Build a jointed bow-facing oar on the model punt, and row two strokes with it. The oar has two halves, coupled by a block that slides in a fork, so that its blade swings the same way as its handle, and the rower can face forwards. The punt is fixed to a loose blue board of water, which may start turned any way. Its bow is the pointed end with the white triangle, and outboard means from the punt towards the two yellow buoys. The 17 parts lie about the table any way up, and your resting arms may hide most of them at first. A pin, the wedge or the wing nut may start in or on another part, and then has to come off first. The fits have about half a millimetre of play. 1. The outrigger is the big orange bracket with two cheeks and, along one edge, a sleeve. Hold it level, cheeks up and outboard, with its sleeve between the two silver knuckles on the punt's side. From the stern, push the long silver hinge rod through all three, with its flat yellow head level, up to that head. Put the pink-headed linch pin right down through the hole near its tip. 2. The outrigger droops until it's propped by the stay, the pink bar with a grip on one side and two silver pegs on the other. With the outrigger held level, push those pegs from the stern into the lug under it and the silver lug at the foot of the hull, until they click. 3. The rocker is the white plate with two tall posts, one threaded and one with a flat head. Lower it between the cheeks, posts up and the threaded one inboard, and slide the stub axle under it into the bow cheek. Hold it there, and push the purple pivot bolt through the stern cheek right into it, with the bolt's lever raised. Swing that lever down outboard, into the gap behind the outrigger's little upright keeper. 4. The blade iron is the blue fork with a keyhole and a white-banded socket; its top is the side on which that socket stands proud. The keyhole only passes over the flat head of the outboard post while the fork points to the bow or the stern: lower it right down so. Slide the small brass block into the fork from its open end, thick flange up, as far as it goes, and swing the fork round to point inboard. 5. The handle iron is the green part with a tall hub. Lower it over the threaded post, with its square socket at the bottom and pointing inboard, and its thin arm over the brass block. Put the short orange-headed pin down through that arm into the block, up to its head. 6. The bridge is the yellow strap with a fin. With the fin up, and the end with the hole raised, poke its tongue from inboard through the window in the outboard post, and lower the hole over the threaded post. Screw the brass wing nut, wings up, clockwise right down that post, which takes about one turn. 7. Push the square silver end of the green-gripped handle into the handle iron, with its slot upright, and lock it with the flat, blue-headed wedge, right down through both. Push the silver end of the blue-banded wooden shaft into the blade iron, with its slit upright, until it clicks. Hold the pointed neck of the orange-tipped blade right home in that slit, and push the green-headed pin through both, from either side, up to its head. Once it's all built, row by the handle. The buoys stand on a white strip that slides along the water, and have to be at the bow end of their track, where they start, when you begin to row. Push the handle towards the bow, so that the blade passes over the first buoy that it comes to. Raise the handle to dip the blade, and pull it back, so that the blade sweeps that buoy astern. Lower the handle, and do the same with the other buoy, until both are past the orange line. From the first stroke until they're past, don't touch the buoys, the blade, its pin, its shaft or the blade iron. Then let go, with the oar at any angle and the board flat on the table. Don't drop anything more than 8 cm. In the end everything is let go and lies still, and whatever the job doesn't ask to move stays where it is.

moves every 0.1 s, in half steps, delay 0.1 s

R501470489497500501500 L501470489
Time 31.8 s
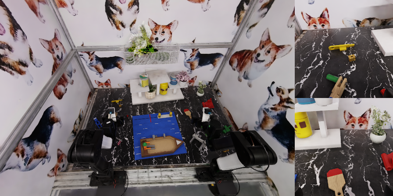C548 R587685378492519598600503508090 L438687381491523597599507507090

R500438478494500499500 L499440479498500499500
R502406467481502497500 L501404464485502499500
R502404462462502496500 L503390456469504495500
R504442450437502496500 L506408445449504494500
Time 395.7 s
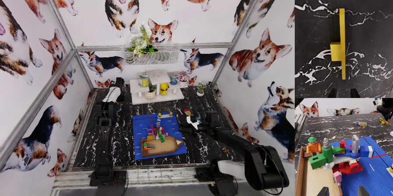C548 R544676345404524514515501599032 L439705431485590540481458589017

L501494498
L500494500
L500490500
L499490502
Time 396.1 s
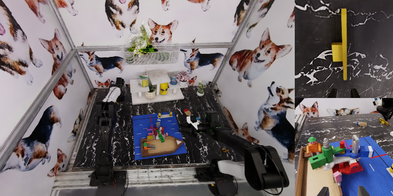C548 R544676345404524514515501599032 L439705431485591540481458589017

L499490502
L497506510499500497500
L493518517496500495500
L492526523494500495500
L495554518489502494500
L494584499482502495500
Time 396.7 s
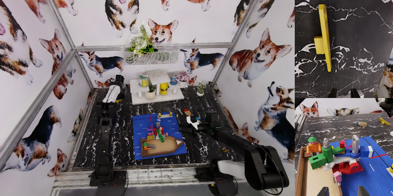C548 R544676345404524514515501599032 L439699436486588545481454587017

L491590491479500496500
L490572493484500496500
L488558501490498497500
L487554500490498497500
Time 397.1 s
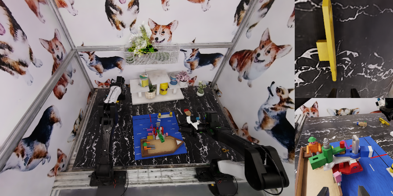C548 R544676345404524514515501599032 L439706435487591540482459589017

L487558502492498498500
L486562502490498497500
L488562498490498497500
L488556498492500498500
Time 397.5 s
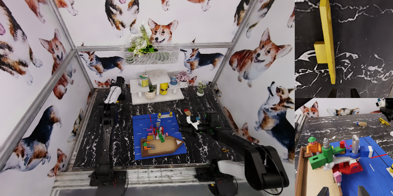C548 R544676345404524514515501599032 L439707436487591539482459589017

L488550496492500498500
L490548497493500496500
L488548496493498496500
L488548496493498496500
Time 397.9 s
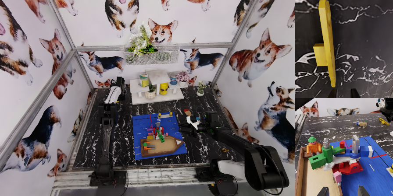C548 R544676345404524514515501599032 L439708436487591540482459589017

L491546495492498498500
L497540494492500498500
L500522496
L499522493
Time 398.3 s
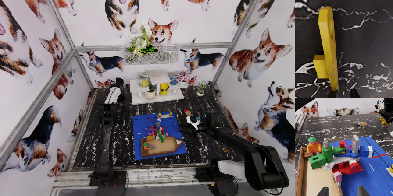C548 R544676345404524514515501599032 L438711437488591539481460589017

L499522493
L499522493
L499520493
L500520491
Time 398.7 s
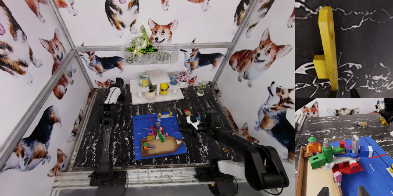C548 R544676345404524514515501599032 L438711437488591539481459589017

L501520489
L501520489
L501520489
L501520489494500499500
L501520489494500499500
L501520489494500499500
L501520489494500499500
L501520489494500499500
L501520489494500499500
L501520489494500499500
L501520489494500499500
L501520489494500499500
L501520489494500499500
L501520489494500499500
L501520489494500499500
L501520489494500499500
L501520489494500499500
L499520488494500499500
L499520488494500499500
L501520489494500499500
L501520489494500499500
L501520489494500499484
L501520489494500499484
